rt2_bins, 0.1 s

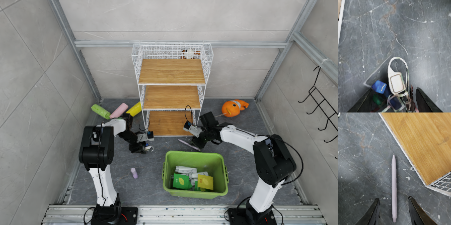R 355 -69 68, 26 45 -85, 86 -51 -1, 41. L 335 208 22, -4 -50 -87, -99 -9 10, 59. Camera -129 59 883, 65 1 -76, 1 -100 0

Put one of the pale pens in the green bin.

0 128 129 128 128 129 129 139 128 128 128 128 128 128 202
